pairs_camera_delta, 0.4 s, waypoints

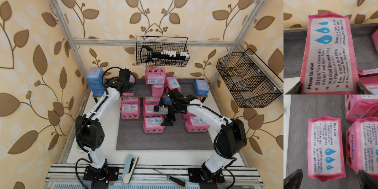R 131 154 832, -52 53 67, 1 -78 62, 92. L -96 -52 873, 7 -8 99, 99 8 -7, 67. Camera 882, 0 -64 -77

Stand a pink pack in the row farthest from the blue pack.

R: position x=-9 y=-43 z=+0 rotation rx=+17.2 ry=+5.1 rz=+0.0 grip=+1 | L: position x=-10 y=+86 z=-74 rotation rx=-4.3 ry=+14.3 rz=+18.0 grip=-40
